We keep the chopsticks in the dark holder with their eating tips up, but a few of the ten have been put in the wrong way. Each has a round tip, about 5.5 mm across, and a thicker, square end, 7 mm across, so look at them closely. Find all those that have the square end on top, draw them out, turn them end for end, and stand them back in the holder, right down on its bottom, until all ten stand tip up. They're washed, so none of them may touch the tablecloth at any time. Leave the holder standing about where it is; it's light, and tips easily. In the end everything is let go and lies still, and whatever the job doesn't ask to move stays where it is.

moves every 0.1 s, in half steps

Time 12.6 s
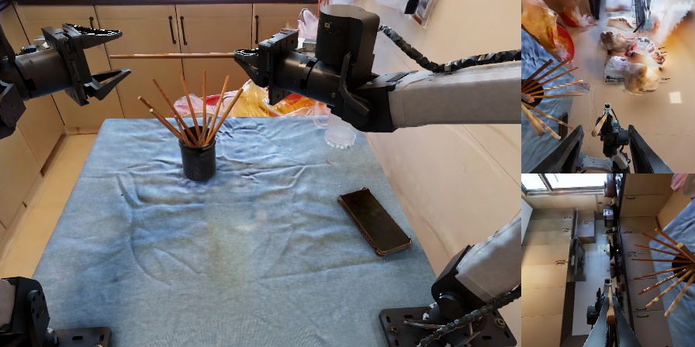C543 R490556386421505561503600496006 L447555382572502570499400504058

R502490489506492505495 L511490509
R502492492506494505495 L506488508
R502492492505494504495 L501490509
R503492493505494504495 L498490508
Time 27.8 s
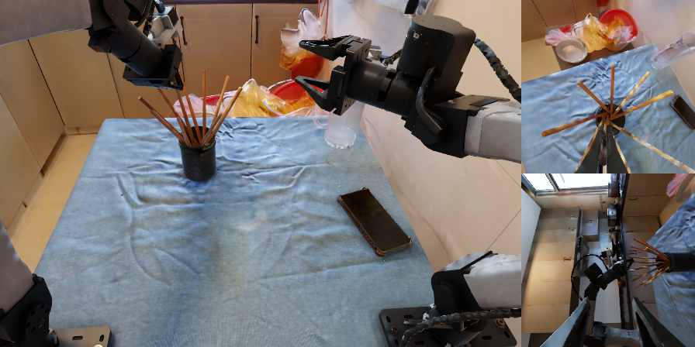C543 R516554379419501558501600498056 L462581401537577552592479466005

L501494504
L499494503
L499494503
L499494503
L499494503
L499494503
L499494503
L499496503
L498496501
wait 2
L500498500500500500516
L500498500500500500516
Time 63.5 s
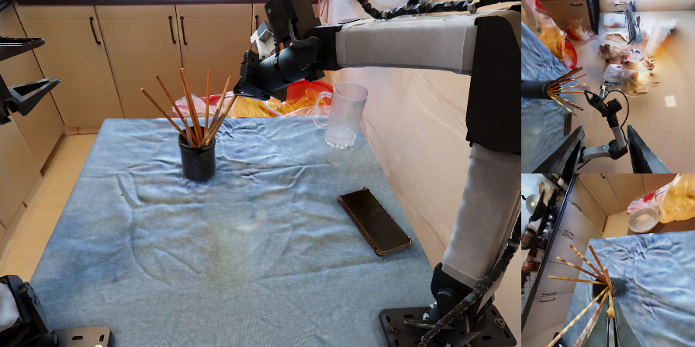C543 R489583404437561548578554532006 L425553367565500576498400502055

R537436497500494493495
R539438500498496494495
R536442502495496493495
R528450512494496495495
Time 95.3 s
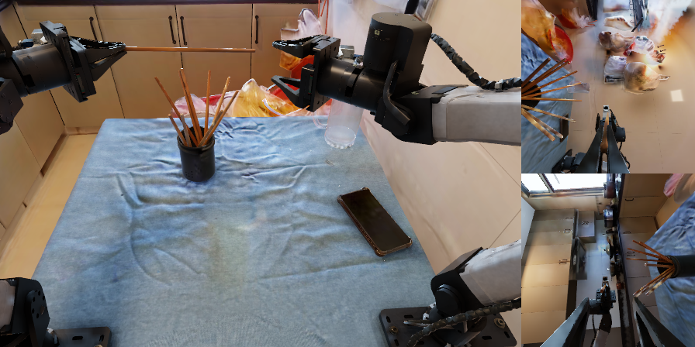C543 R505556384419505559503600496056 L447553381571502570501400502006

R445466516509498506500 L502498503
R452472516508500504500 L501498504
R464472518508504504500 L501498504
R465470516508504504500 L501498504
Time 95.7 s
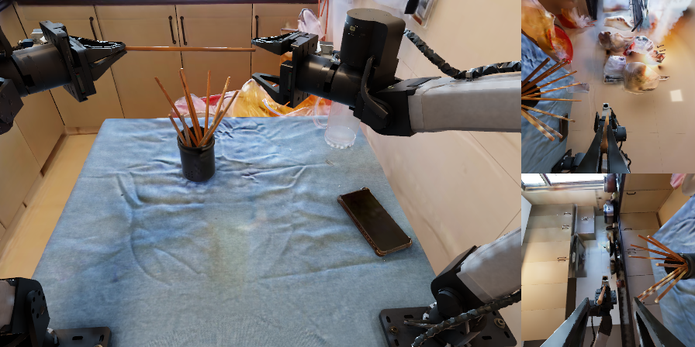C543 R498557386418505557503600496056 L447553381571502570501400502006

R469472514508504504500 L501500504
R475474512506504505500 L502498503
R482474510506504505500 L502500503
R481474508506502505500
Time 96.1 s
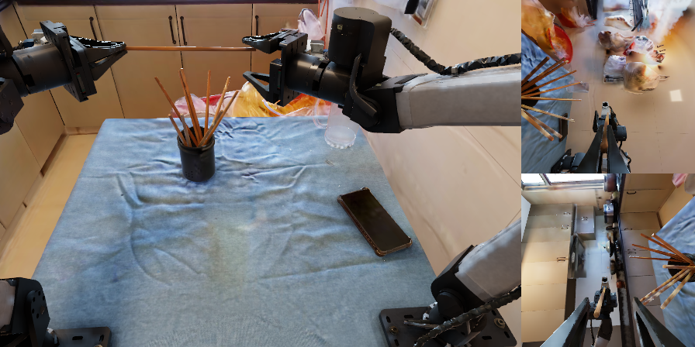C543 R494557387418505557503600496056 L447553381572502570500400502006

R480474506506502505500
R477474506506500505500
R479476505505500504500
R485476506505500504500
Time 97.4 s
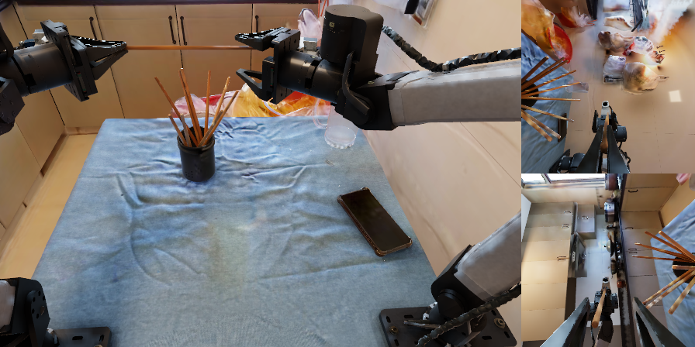C543 R491555387418504557502600497056 L447552381571501570499400502006

R493482505
R497486502
R498492501
hold
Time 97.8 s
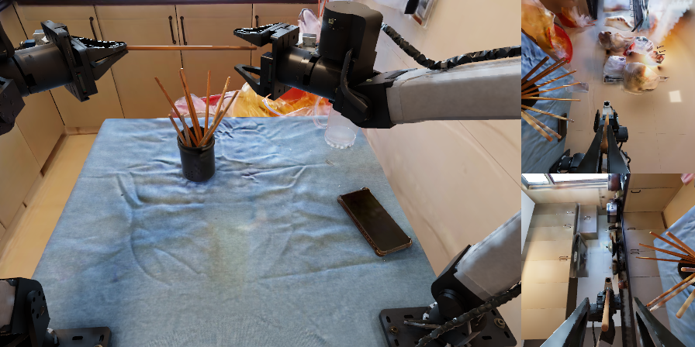C543 R490554388418502557501600498056 L447553382571501570499400503006

hold
hold
R500498500500500500460
R500496500500500500460
R500498500500500500462
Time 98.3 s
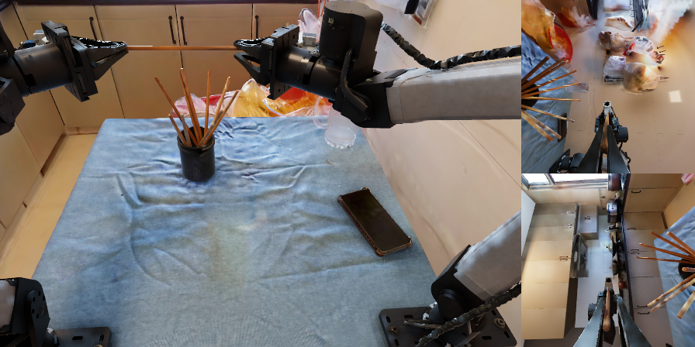C543 R490553388418501557501600499012 L447553382571502570500400503006

R500500500500500500483
R500504500499500498495
R500506500
R500506500
R500506500
R500506500
R500506500
R500506500
R500506500
R500506500
R500506500
R500506500
R500506500
R500506500
R500506500
R500506500
R500506500
R500506500
R500506500
R500506500
R500506500
R500506500
R500506500
R500506500
R500506500
R500506500
R500504500
R500504500
R500504500
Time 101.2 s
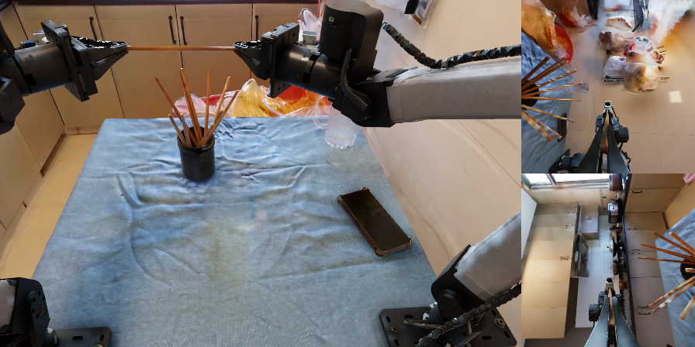C543 R490553388418501557501600499005 L447553382571502570499400503006

R500504500
R500504500 L500500500500500500524
R500504500 L500500500500500500524
L500500500500500500518
R499492498
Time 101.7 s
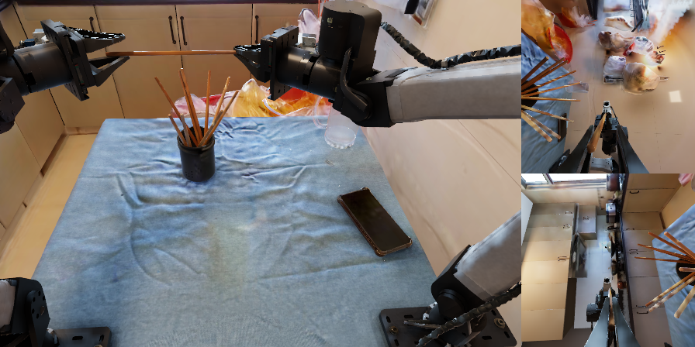C543 R490554388418503557502600498005 L447552382571502570499400503029

R500492500
R500492500
R500492500 L492504488499504498527
R500492500 L483504478499508498527
R499490498507498500497 L459506468497502499514
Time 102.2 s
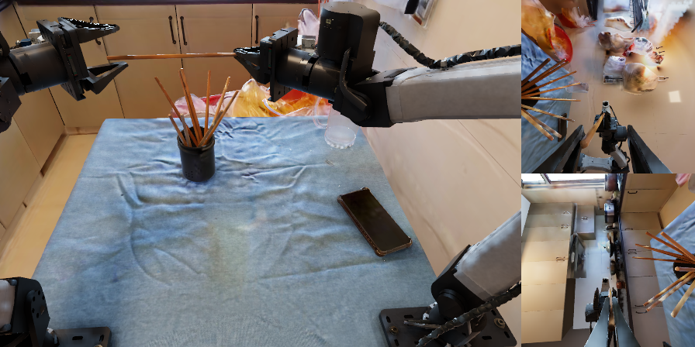C543 R490555388418505557504600497005 L445552381571501570499400502055

R499488498511498498497 L439508460497498499500
R496488498511498495497 L445512458494496499500
R494490499514498488497 L440520461493488497500
R493488500518496483497 L436526464492482496500
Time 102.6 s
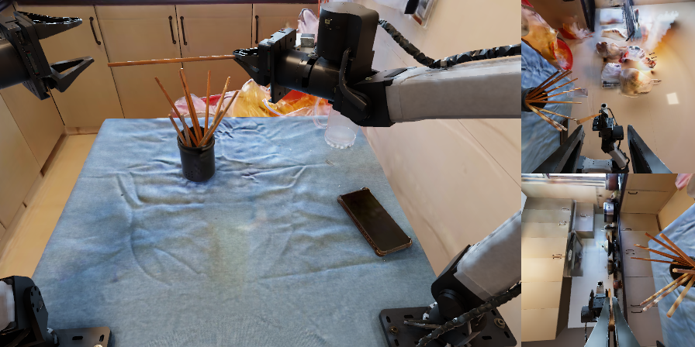C543 R490556388418507556509600501005 L433549376565499576500400498056

R492480498520496484497 L440532469489480495500
R486474497527494476497 L449532475489482495500
R483472497533494470497 L462528480489486495500
R479470495537492465497 L478532486489492495500
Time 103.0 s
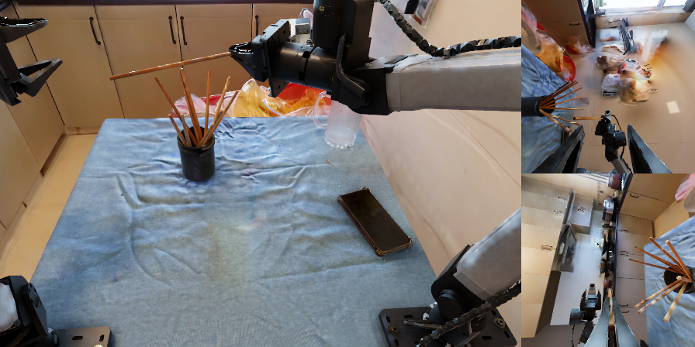C543 R488555388417510555519598511005 L424548373556498583501400497056

R479470495537492462497 L492534491488498493500
R479476495535494459497 L501536494488502493500
R481480496534494457497 L502534496488502493500
R481484496533496456497 L502534496488502493500
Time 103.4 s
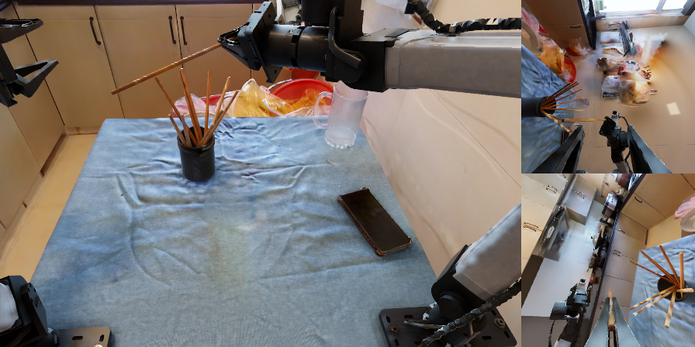C543 R484550386417518553538587530005 L423548373554498584501400497056

R481486496533496456497 L502534496488502493500
R482488495532496454497 L502532496489502495500
R482490495531496452497 L502532496489502495500
R483492497531496452497 L502532496489502495500
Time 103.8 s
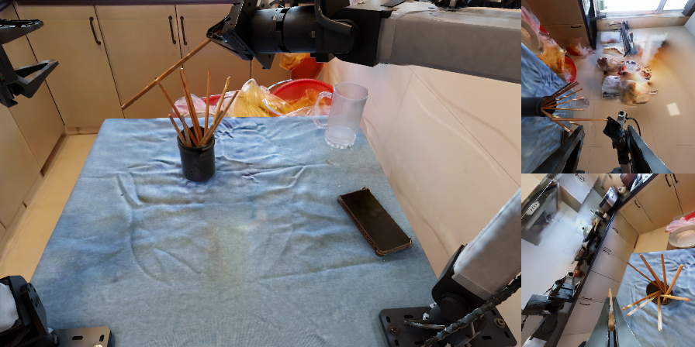C543 R479547385420528553555571545005 L423549373554499584501400498056

R485494496529496454497 L502530496491502494500
R485498496528494452497 L502530496491502494500
R487500495527494450497 L501530494491502494500
R487500495525494451497 L501528494492502496500
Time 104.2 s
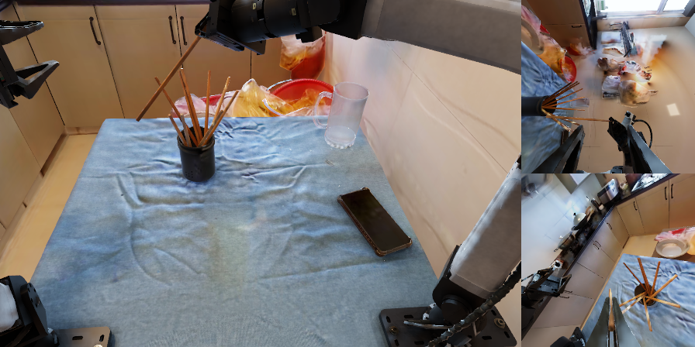C543 R475546384425539554566550556005 L423549373554499584500400499056

R489504495525494451497 L502528496492502496500
R489508495525492451497 L504528495492504496500
R491512497524492450497 L504528495492504496500
R491514497522492451497 L504528495492504496500
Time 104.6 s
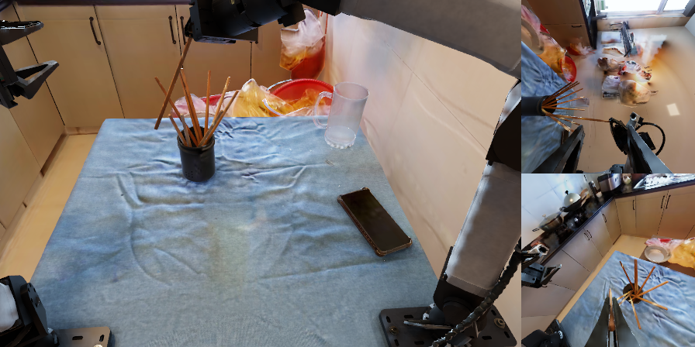C543 R472546382431548554571529564005 L423549373554499584500400499056

R493516497522492451497 L502528496492502496500
R495520496521490452497 L502528496492502496500
R496524498519490450497 L502522496493502497500
R496528501517488454497 L502518496493502497500
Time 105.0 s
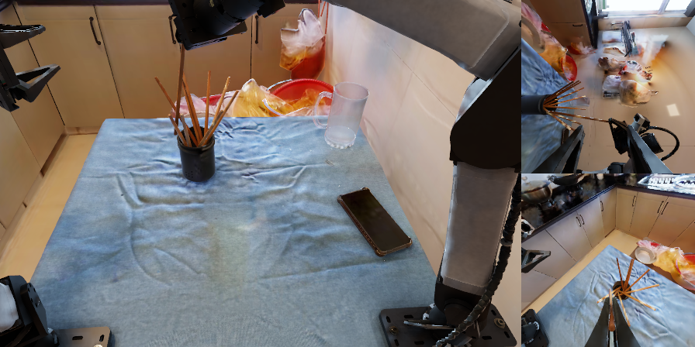C543 R468549381441558555569502572005 L423550373554500584500400500056

R497528502516490460497 L502516496493502497500
R501526502512492468497 L501516497495502496500
R499520503509494474497 L501516497
R497512502509496482497 L501516497
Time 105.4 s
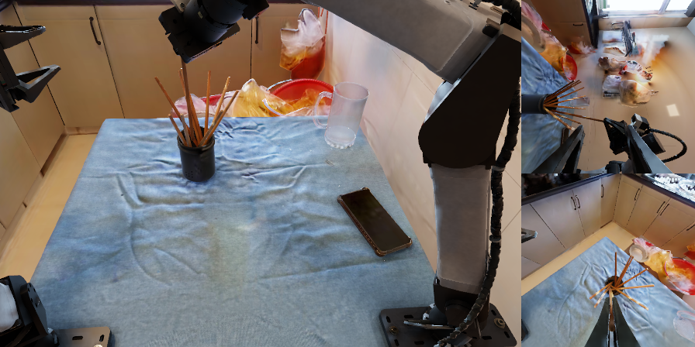C543 R467553381448565555564487576005 L423550372555500584499400500056

R492508503507496485497 L501516497
R491506504506498491497 L501516497
R488500503505500497497 L501514497
R493500505 L501514497
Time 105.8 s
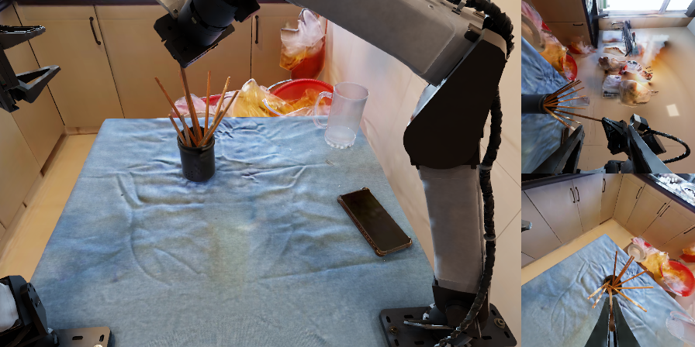C543 R466555381450567555561481577005 L423551372555500584499400500056

R495496503 L501514497
R496492505 L502514499
R496492505 L502514499
R496492505 L502512499
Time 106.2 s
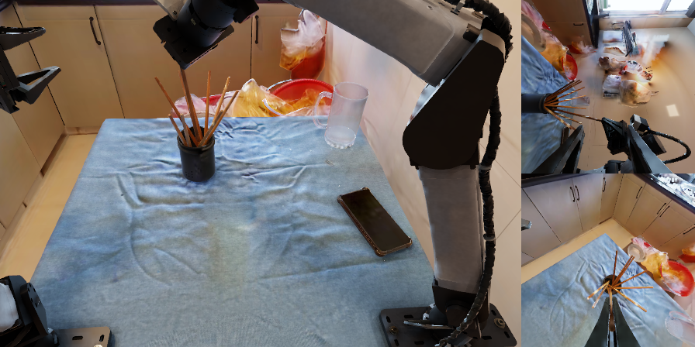C543 R466555381451567555560480577005 L423551372555500584499400501056

R496492505 L502512499
R496492505 L502512499
R496492505 L502508499
R496492505 L502506499
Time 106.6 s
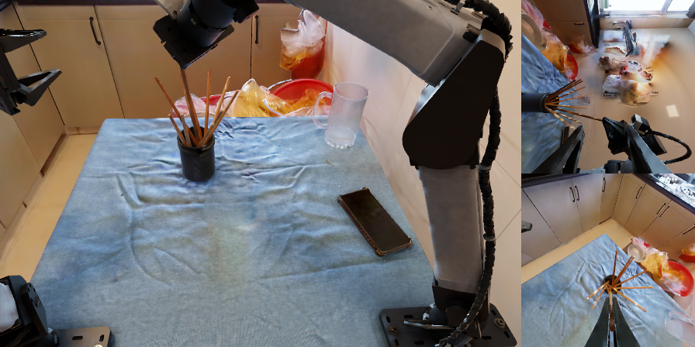C543 R466555381451567556560480577005 L423552372555500584498400501056

R495492503 L502504499
R495494503 L502504499
R497496502 L502504499
L502504499
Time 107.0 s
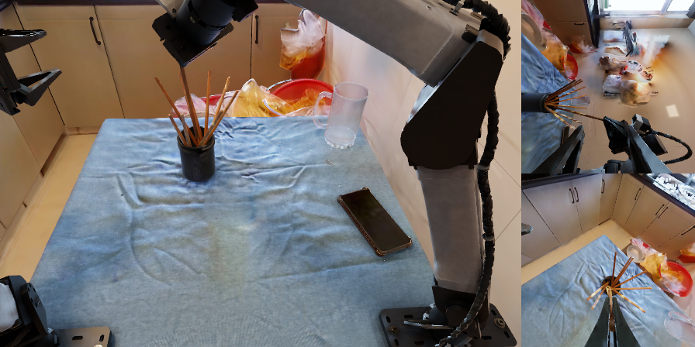C543 R466554382451566556561480577005 L423552372555500584498400501056

L502504499
L502504499
L500504500
hold
hold
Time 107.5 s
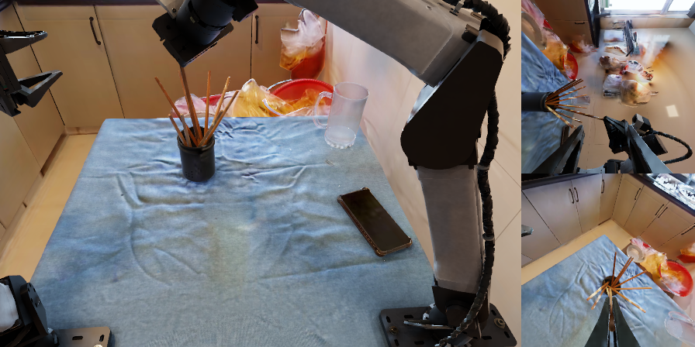C543 R466554382451566556561480577005 L423552372555500583498400502056

hold
R501484509501498509497
R507470517504496517497
R507482522504496519497
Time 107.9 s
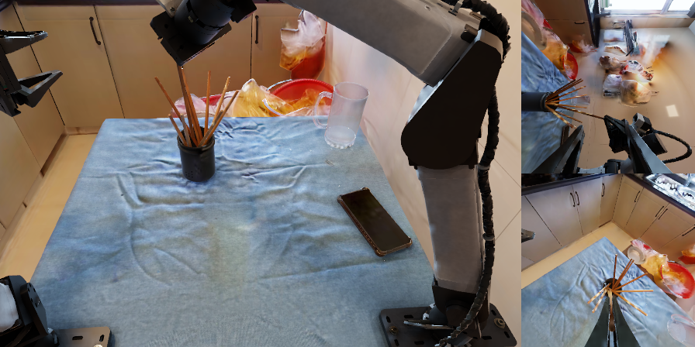C543 R465555383449565556561482577005 L423552372555500583498400502056

R514494520504496517497
R514498517506496515497
R506496513507496514497
R502504511507494514497
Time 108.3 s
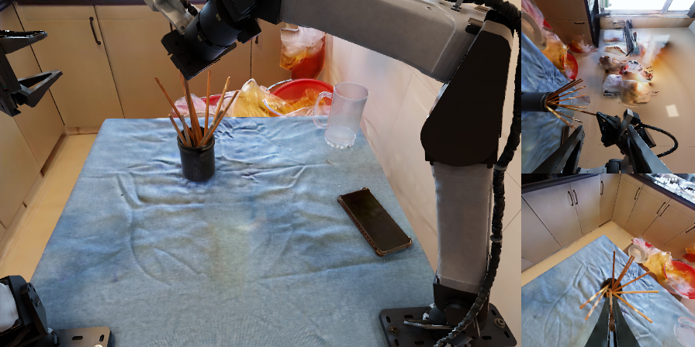C543 R466562386448564556563484576005 L423552372555500583498400502056

R501510512508494512497
R505518514507494510497
R506516515507496510497
R506514515507496510497
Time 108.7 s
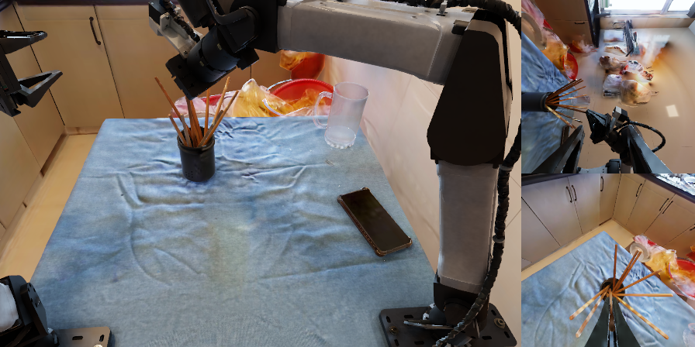C543 R466572388448565556563484576005 L423552372555500583498400502056

R506512513507496510497
R505516511506494505497
R505518511505494504497
R504518509504494502497
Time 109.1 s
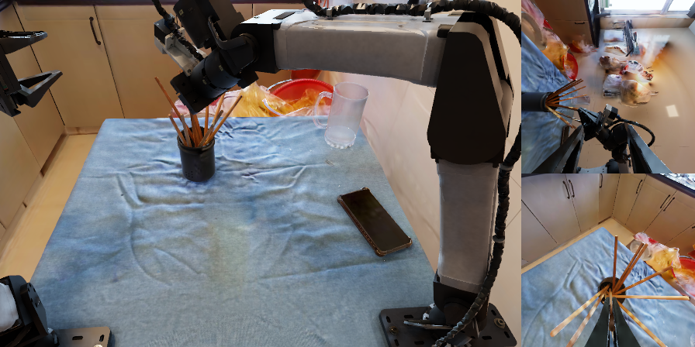C543 R466579390448565556563484576005 L423552372555500583498400502056

R503512508
R505518504500496500497
R507520503
R508526502497496495497
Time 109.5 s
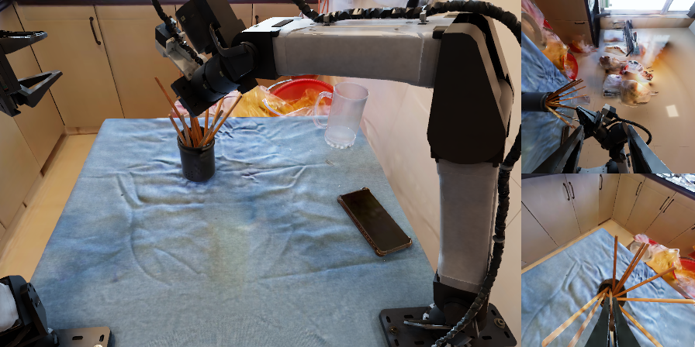C543 R466581390447563557563484576005 L423552372555500583498400502056

R511528502495496493497
R510518493497496492497
R510508486499496491497
R508508487499496491497
R512510489499496491497
R513510491499496491497
R513508491499496491497
R513508491499496491497
R513510491499496491497
R512508492499496491497
R513508491499496491497
R513508491499496491497
R512510492499496491497
R512510492499496491497
R513510491499496491497
R513510491499496491497
R512508492499496491497
R512510492499496491497
R513508491499496491497
R512508492499496491497
R512508492499498491497
R513508491499498491497
R513508491499496491497
R512508492497496492497
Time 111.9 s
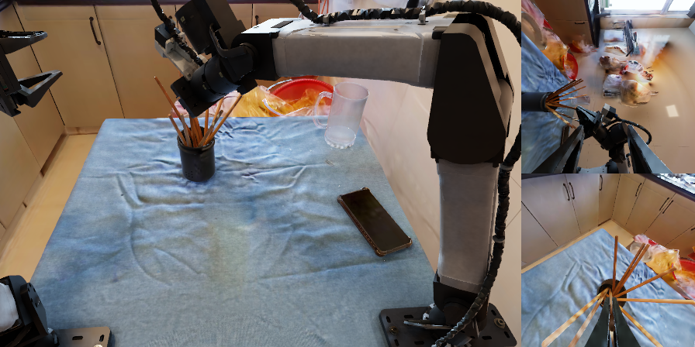C543 R465581390447563557563483576005 L423552372555500583498400502056

R512508492497496492497
R512508492497496492497
R512508492497496492497
R512508492498496494497
R512508492498496494517
R513508494498498494517
R513508494498498494513
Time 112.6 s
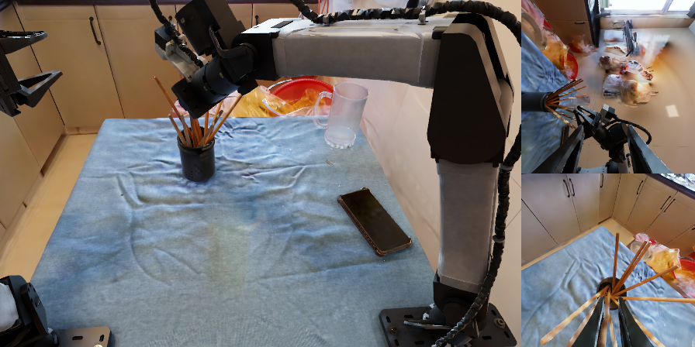C543 R466582390448564556562482577020 L423552372555500583498400502056

R509502496
R506500498
R506498498
R510484490499496498510
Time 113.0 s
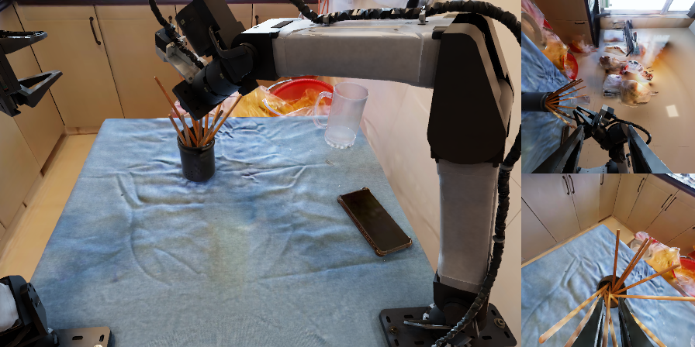C543 R467582390449565556561482577020 L423552372555500583498400502056

R516470482498492497510
R523454477499496498508
R525430476499502503500
R533410470503502508507
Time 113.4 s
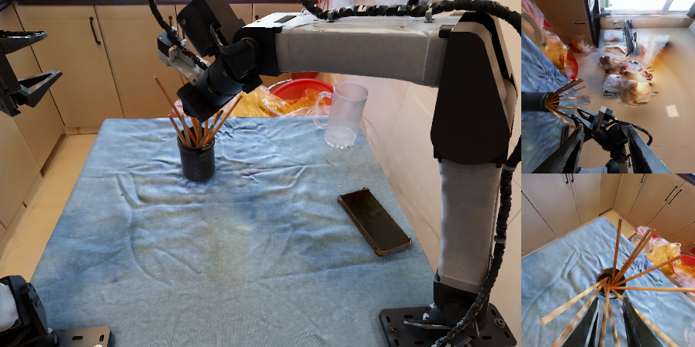C543 R470582387452570553560481578032 L423552372555500583498400502056

R540402463506502508506
R554410456506502508513
R559428455505502507510
R557454459501502504506
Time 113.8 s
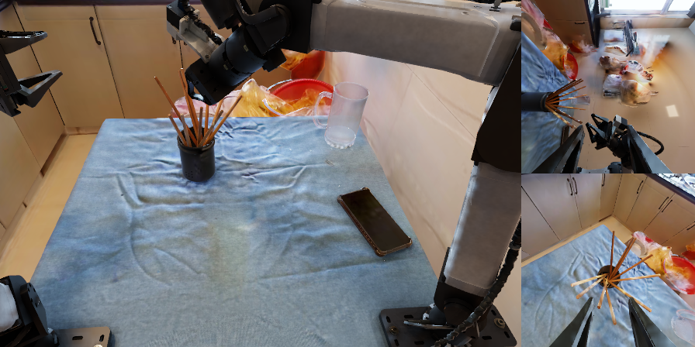C543 R475570382449566555560481578046 L423552372555500583498400502056

R550474466498502501508
R538484471498502501508
R534486475498502501505
R529484478
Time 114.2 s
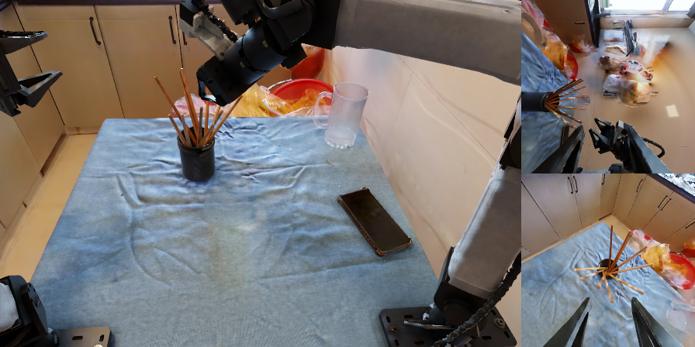C543 R481567378450567555560481578053 L423552372555500583498400502056

R525480480
R522480483
R521480481502502506500
R523476480502502506500
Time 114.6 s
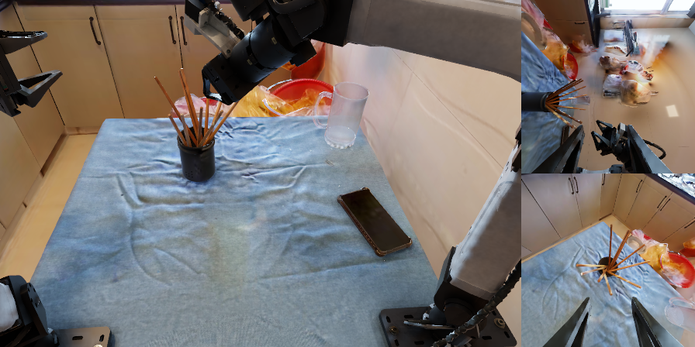C543 R483565376450567555560481578053 L423552372555500583498400502056

R520480484502502506500
R515480490502502506500
R510488493502504506500
R508492494
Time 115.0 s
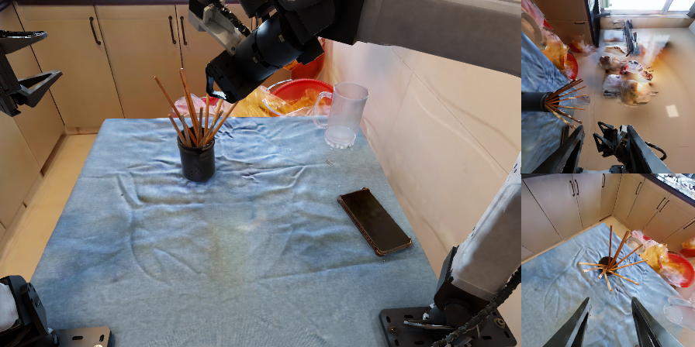C543 R485564375449566555560481578053 L423552372555500583498400502056

R508494494
R507488495
R507488495
R507486495
R507486495
R507486495
R507488495
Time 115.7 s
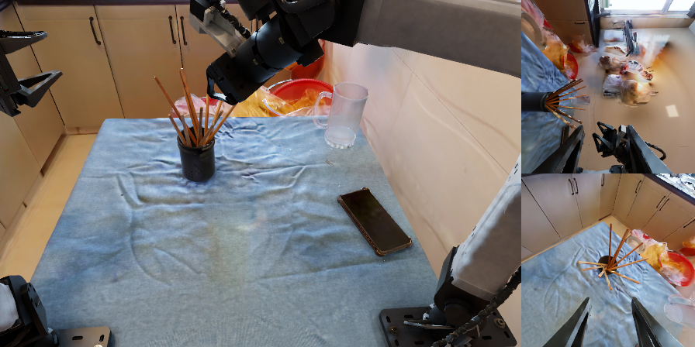C543 R485564374450566555560481578053 L423552372555500583498400502056

R505488497
R502490499
R500492500
R498494501
R498494501
R498494501
R498494501
R498494501
R498494501
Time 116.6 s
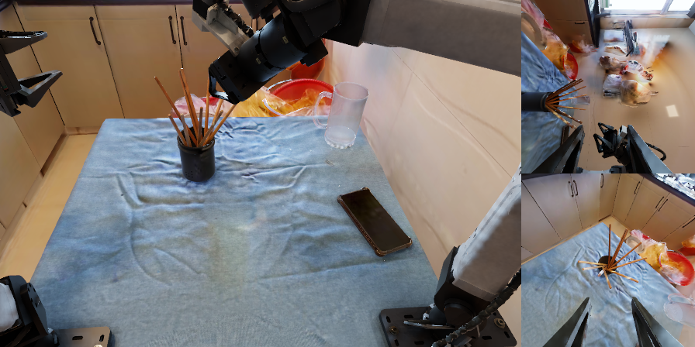C543 R486563374449566556561482577053 L423552372555500583498400502056

R498494501
R500494500
hold
hold
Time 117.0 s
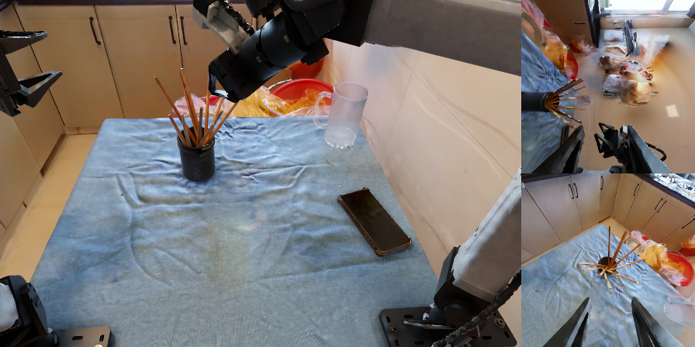C543 R486562374448565556561482577053 L423552372555500583498400502056

hold
hold
hold
hold
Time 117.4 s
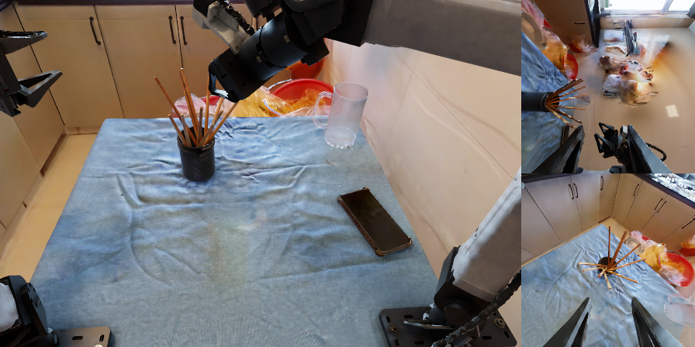C543 R486562374448565556561482577053 L423552372555500583498400502056

hold
hold
hold
hold
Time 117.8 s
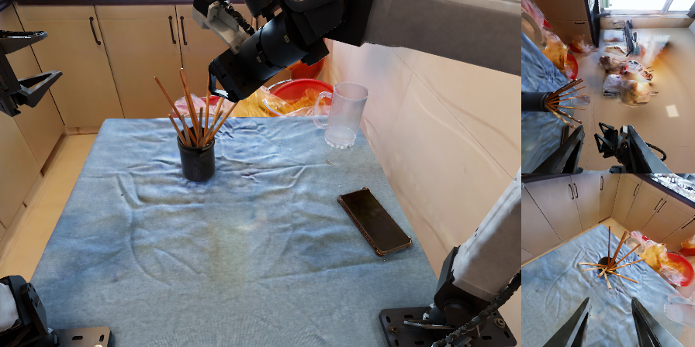C543 R486562374448565556561482577053 L423552372555500583498400502056

hold
hold
hold
hold
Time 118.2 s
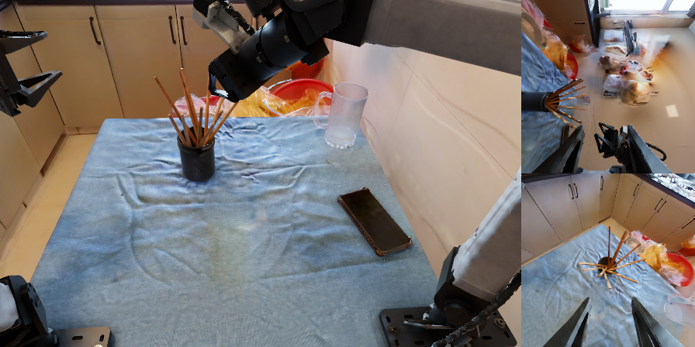C543 R486562374448565556561482577053 L423552372555500583498400502056

done
